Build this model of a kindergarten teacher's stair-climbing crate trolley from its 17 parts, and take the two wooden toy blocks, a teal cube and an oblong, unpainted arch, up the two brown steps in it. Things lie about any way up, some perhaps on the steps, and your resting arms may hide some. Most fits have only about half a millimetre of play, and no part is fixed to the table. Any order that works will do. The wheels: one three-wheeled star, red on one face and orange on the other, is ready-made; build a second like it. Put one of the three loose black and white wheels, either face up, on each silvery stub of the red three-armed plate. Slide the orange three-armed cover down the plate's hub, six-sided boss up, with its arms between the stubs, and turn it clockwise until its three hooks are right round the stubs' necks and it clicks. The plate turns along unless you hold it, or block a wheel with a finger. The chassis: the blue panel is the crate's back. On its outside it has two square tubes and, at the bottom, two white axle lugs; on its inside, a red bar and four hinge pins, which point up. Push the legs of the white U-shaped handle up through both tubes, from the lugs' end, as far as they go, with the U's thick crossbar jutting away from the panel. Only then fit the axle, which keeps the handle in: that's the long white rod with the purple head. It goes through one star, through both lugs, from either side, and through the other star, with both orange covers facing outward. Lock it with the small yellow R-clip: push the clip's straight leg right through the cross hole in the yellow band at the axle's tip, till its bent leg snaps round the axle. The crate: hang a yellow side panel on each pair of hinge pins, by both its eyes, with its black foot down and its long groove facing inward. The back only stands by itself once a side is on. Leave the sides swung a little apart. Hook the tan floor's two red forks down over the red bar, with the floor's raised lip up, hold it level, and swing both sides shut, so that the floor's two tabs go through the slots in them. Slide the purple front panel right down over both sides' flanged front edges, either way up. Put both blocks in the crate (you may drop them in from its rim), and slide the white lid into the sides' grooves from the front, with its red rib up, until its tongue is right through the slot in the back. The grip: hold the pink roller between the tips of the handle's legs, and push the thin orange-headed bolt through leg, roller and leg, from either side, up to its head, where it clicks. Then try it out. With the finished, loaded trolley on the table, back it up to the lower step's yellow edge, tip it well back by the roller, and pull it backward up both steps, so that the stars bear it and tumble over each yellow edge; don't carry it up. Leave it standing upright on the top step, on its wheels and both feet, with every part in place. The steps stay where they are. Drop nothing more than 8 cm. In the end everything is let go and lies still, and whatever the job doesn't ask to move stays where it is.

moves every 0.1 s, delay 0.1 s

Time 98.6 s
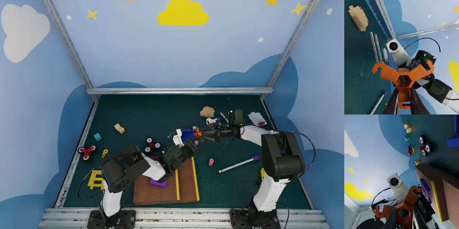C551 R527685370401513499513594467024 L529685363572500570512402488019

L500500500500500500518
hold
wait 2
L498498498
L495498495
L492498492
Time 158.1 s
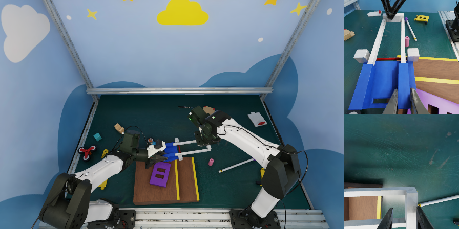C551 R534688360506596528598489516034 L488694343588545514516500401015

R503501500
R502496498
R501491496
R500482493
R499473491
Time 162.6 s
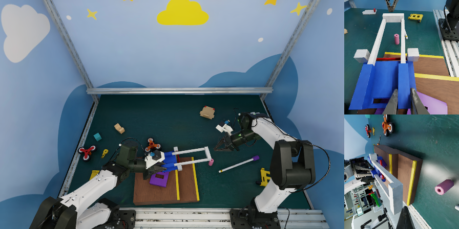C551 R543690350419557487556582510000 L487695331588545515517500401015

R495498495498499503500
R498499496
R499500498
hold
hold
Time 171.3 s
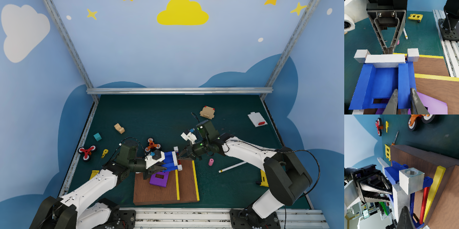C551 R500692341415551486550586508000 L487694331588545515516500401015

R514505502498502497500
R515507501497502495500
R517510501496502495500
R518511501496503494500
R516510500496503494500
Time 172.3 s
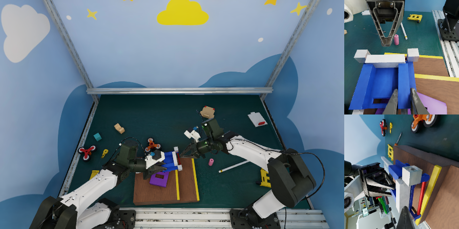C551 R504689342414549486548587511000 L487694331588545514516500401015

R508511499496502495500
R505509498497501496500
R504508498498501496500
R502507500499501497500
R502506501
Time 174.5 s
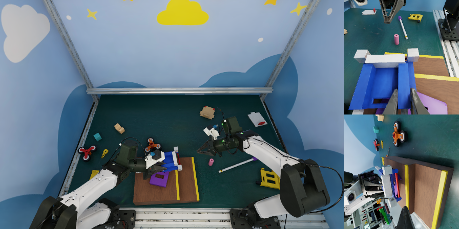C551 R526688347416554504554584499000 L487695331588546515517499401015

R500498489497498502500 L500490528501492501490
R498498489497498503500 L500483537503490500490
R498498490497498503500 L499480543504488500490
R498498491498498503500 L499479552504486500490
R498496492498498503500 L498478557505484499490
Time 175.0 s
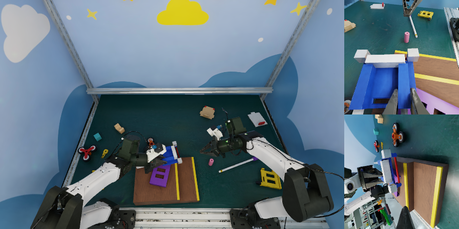C551 R527688346416554503554584497000 L487694340584550521526498403015

R498496495 L497478558506484499490
R499496496 L496478558506484499490
R499498498 L497478547506487498490
L496478548507487498490
L495479550507486498490
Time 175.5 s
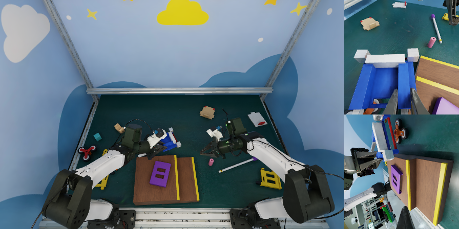C551 R526687344415552501552585497000 L486692358578552535542499409015

L493480558507484498490
L494480549507486498490
L492479549508486497490
L491479551508485497490
L490480559509484497490
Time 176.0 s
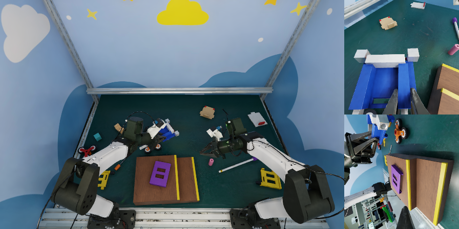C551 R526687344415552501552585497000 L485692372571553546555499416015

L491480551509486497490
L490480550509486496490
L488480552510485496490
L486480559510483496490
L487480550510486496490
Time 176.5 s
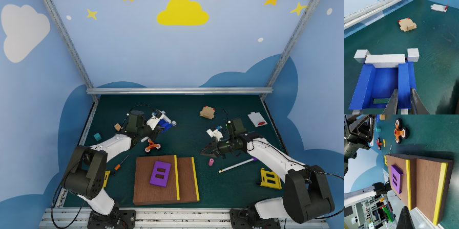C551 R526687344415552501552585497000 L482694388563553557567500426015

L486481549510485496490
L484482551511485496490
L482484557512483495490
L484482549511485496490
L482483548511485496490
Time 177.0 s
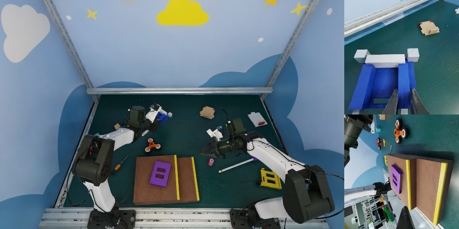C551 R526687344415552501552585497000 L477698402553552567578500437015

L481483549512484495490
L478486555513483495490
L480486546512485495490
L480491543512486495490
L481493542513486495490
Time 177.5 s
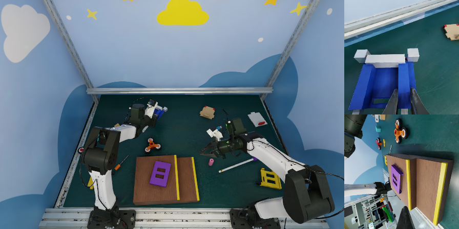C551 R526687344415552501552585497000 L472703414544550574586500449015

L479497547514485495490
L481493540513487496490
L484495532513489496490
L488493526514491496490
L491494525514493496490
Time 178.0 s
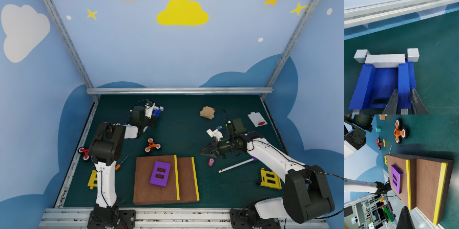C551 R526687344415552501552585497000 L467713421536549579591500459015

L491496522513494497490
L491492520512494497490
L492487519512495497490
L492488516510495497490
L493491515509496498490
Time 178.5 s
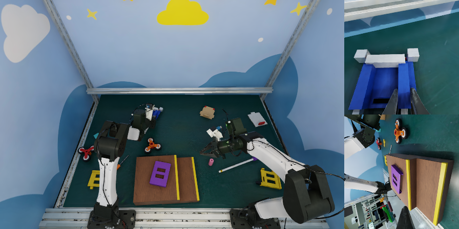C551 R526687344415552501552585497000 L467719424535544583592500461015

L493493513508496498490
L493496512506496498490
L492496511505496498490
L492499510504496499490
L492501509504496499490
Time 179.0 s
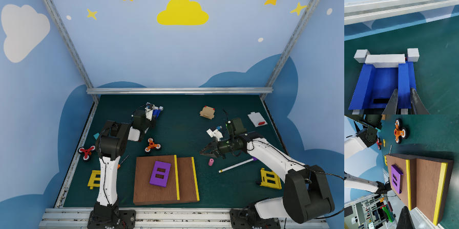C551 R526687344415552501552585497000 L467719425535541584592501461015

L492501509504496499490
L492501508503496499490
L492501507502496499490
L492501507502496500490
L492501507502496500490
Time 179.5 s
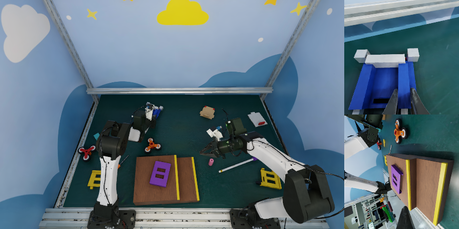C551 R526687344415552501552585497000 L467719426535539585592501462015

L492501507502497500490
L493501506501497500490
L494501504
L495501502
L497501501
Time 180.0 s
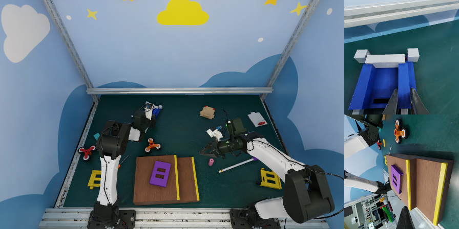C551 R526687344415552501552585497000 L466719428533538586593501464015

L498501500
hold
hold
hold
L500501499500500500514
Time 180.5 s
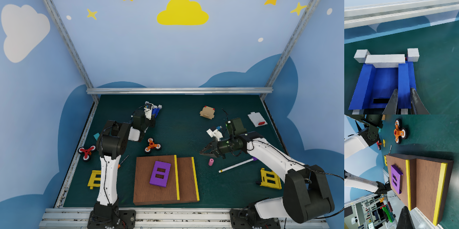C551 R526687345415552501552585497000 L465719428533538587593501464015

L500502499500500500509
L500501499500500500507
L503502498
L503502497
L503502498
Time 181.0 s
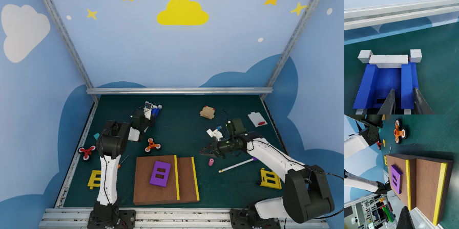C551 R526687345415552501552585497000 L464719428532537587594501465024

L503502498
L502500495
L502498492
L500497488
L499496485
L499496487
L499493489
L499491490
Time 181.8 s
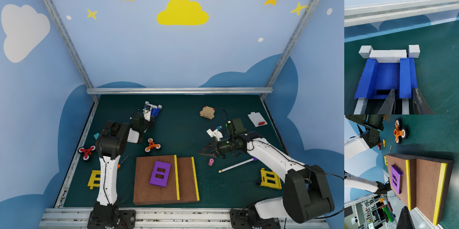C551 R526687345415552501552585497000 L464719425532537587594501465024

L498490488
L498488489
L497486490
L498485494
L499484497
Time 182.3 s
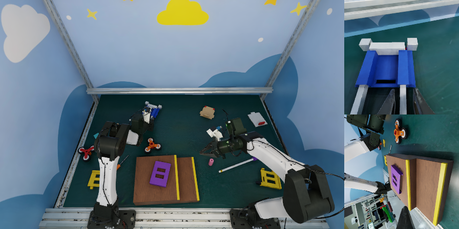C551 R526687345415552501552585497000 L463720422532539586594501465024

L499483499
L499483500
L499483500
L500483501
L501486501
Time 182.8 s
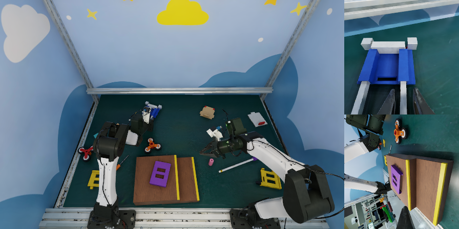C551 R526687345415552501552585497000 L463718421531539587594501466024

L501493500
hold
L501503499
L501503499
L501502500
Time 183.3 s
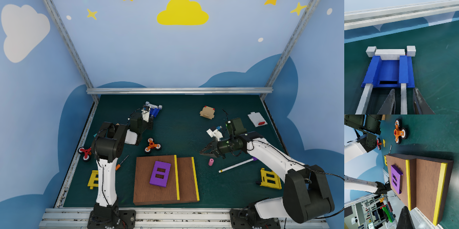C551 R526687345415552501552585497000 L463716421532537587594501465024

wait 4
R507491509500504500500 L504498493499501500500
R515482519500507500500 L509494487499503500500
R521472526500510500500 L520492484498505500500
R525465529500512500500 L530487486499507500500
R522468522499510500500 L535486489500507500500
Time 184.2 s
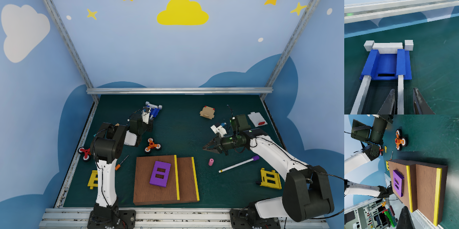C551 R531683350415552508552585494000 L464716418533540585593500464024

R523470517498510500500 L542490488498509501500
R525469515497510500500 L545494488497509501500
R528466516497511500500 L547494489497509502500
R520474510497508500500 L534491495499506501500
R520476507497507500500 L534488497500506501500
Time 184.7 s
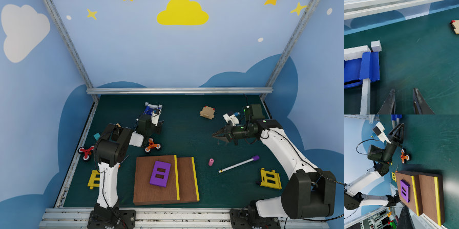C551 R542670360417551522550586487000 L481716412544545578587500451024

R522476505496508500500 L536487497499506501500
R529468509498511500500 L543487496499507501500
R521473506499508500500 L536487497500506501500
R521474503498508500500 L536490494499506501500
R523473501497508500500 L535494492498505502500
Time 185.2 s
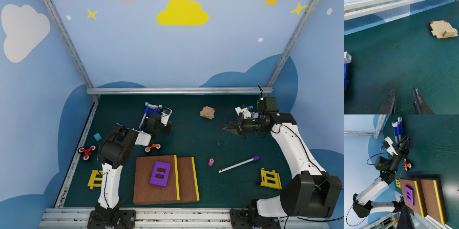C551 R550662363420552530548585481000 L495714409551547572582499443024

R529467503498511500500 L541493491498506502500
R522474501499508500500 L534493493499505502500
R519478497498507500500 L536496491498505502500
R519479495497507501500 L535499489497505503500
R523473496498509500500 L540500488497505503500
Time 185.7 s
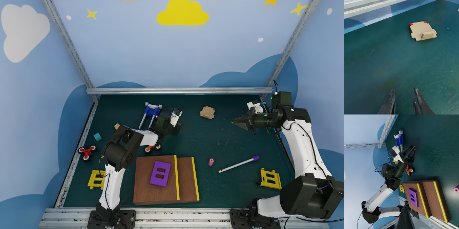C551 R560653365424552539545585474000 L508712405556549567577499436024

R517478497499507500500 L532501490498504502500
R508487496498503500500 L533505487497504503500
R502494495 L532509486496504504500
R501495496 L538509484496505504500
R502494497 L531510487496504503500
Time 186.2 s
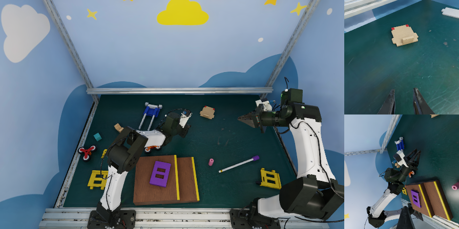C551 R564649365426553543544585470000 L521708399561551561571500429024

R502494498 L531512484496504504500
R502495499 L531514482495504505500
R501497499 L536512480495505505500
L530511484496504504500
L530512481496504504500
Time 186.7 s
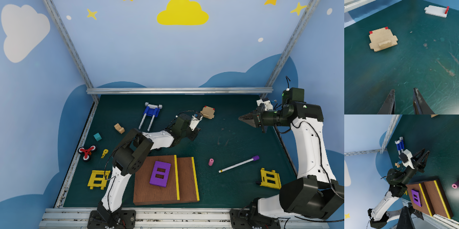C551 R564647364427553543544585470000 L535708391565554554564500423024

L529513480496504505500
L534513476496505505500
L528512481496504504500
L528512478496504504500
L528513477496504505500
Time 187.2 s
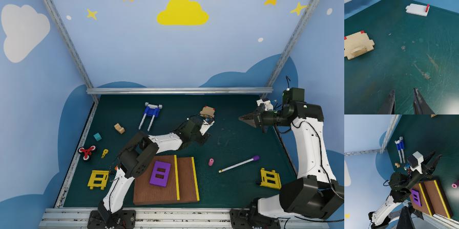C551 R564647364427553543544585470000 L546707382568557546557500418024

L533512473496505505500
L526512479497503505500
L527513476497504505500
L526514475497503505500
L530514472497504506500
